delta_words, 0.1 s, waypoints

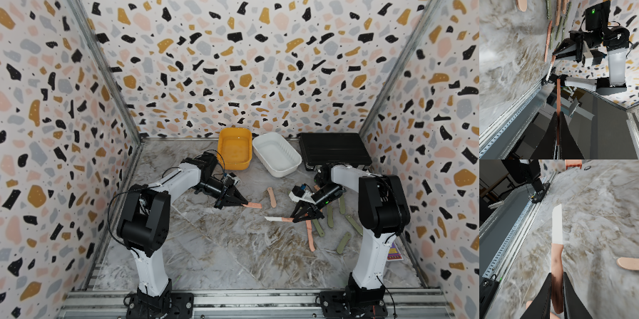R 211 784 387, -75 53 -39, -22 35 91, 16. L 22 693 398, 90 32 -30, 40 -87 28, 5. Camera 871, 1 76 65, 100 -1 0

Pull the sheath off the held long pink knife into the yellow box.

R right 3 up 30 away 51 tipaway 11 cw 9 tipright 6 close 16 L left 6 down 16 away 74 tipaway 23 ccw 3 tipleft 4 close 5
